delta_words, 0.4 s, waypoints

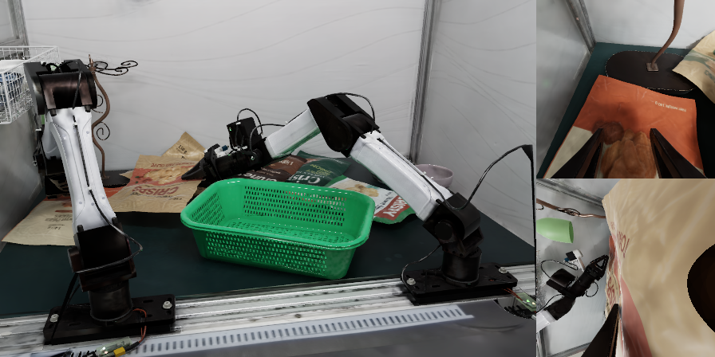R -206 439 1142, -94 34 5, 34 92 21, 12. L -490 455 1114, -20 58 79, 97 -2 25, 56. Camera 507, 0 36 93, 100 0 0

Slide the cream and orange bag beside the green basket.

R right 18 up 69 away 1 tipaway 0 close 3 L left 1 down 3 close 1
